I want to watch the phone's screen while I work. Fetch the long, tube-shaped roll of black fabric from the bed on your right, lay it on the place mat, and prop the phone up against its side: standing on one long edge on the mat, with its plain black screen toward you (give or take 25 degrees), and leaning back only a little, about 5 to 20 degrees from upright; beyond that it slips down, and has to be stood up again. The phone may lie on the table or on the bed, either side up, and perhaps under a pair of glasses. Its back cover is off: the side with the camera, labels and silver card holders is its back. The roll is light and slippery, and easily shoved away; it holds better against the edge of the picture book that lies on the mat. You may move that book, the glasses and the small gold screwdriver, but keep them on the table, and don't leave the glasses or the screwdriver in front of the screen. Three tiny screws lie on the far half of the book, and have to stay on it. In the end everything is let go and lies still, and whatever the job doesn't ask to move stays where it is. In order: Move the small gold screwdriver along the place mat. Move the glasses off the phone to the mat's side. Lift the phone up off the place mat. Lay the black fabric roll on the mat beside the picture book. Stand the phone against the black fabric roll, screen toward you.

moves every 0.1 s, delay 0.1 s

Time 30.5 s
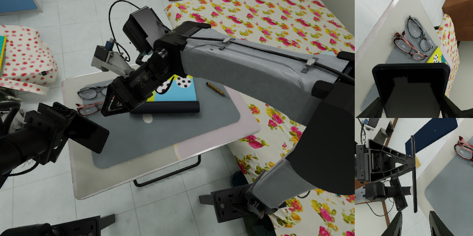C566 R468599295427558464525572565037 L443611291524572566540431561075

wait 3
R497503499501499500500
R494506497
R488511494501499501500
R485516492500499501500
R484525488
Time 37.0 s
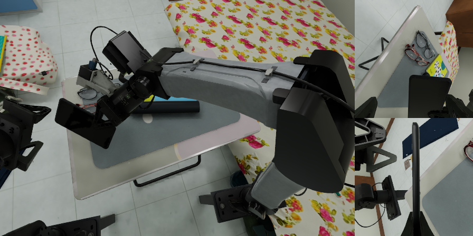C566 R463608291430563467523564573007 L428607288521575563534434567092

R561514519526488493494 L475489514506507503500
R565517521527485491494 L486487511507506504500
R566517521527482491494 L492487509506505504500
R564520521524478490494 L496489506505504503500
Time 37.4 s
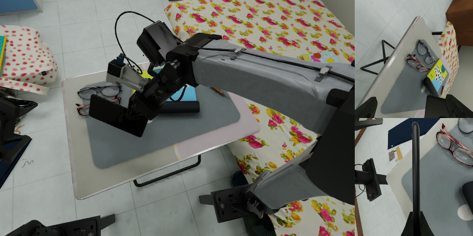C566 R484609298439576477521544587007 L423607290524574563537433564092

R562524521522476489494 L495489506504502503500
R554529520519475489494 L495490505504502503500
R546531520517475490494 L495490505504501503500
R535532514511478491494 L497493504503501502500
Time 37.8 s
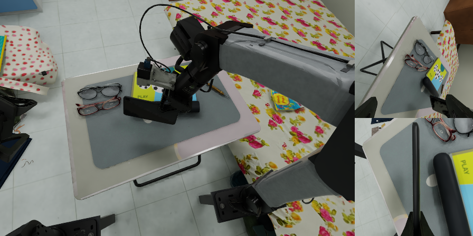C566 R502614306451586483506523597007 L422605291524573565539432562092

R527533509506482492494 L498496503
R516527502501487494494 L498497502
R509520497499492496494 L499498501
R504515495497495497494
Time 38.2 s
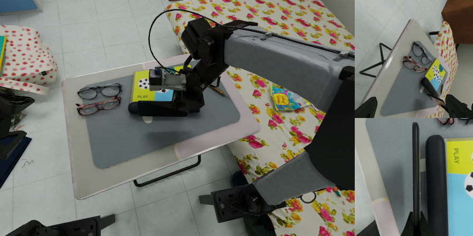C566 R508618310458589485493514599007 L422604292524572566540431561092

R503514494496498497494
R503514494495499497494
R503514493494500497494
R503512494495500497494
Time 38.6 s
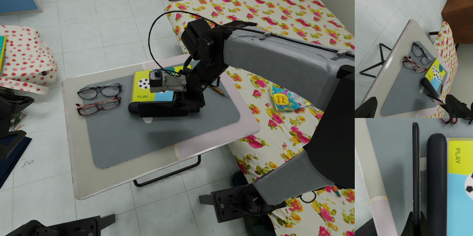C566 R508620310459590484492514599007 L422604292524572566540431561092

R502508495496500498494
R502505496
R501503497
R501502497
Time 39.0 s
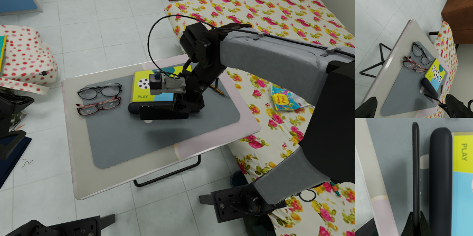C566 R509621309460590481492517598007 L421604292524572566540431561092

R500501498
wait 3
R500502502
R500504504
R500506508501500501494
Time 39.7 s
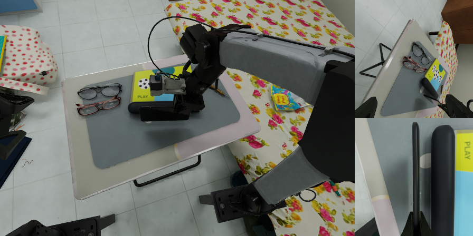C566 R509623308461590480492519598007 L421604292524572566540431561092

R501507512
R501507516502500502494
R499506519503500502494
R497502519504500503494
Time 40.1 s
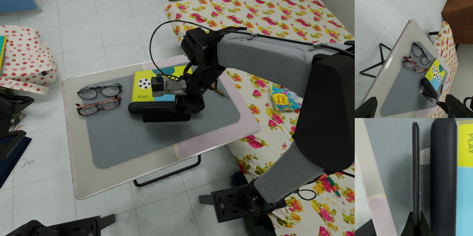C566 R511627310462590478493521597008 L421604292524572566540431561092

R494497520505500503494
R494493520505500504494
R493492520506500504494
R494492518505500503494
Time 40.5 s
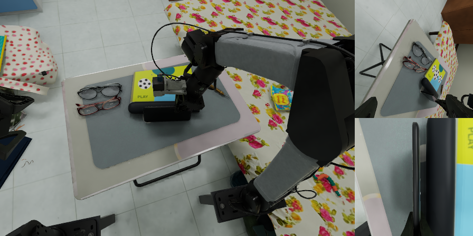C566 R511628311462589477493522597008 L421604292524572566540431561092

R494491516505500503494
R494492516505500503494
R494491514505500503494
R494491514505500503494
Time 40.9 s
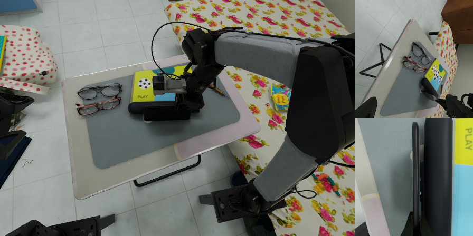C566 R511628313461589478492521598008 L421604292524572566540431561092

R496493511504500502494
R497496507503500502494
R498498504
R499498503
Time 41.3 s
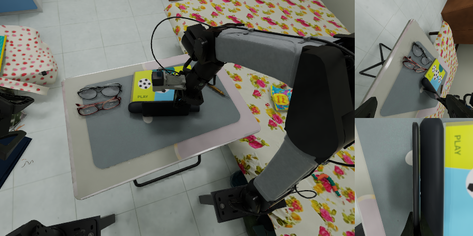C566 R510627315460590481492518598008 L421604292524572566540431561092

R499498502
R499498501
R499499501
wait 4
R500500501
R500500502
R500501502
R500502503
R500503504
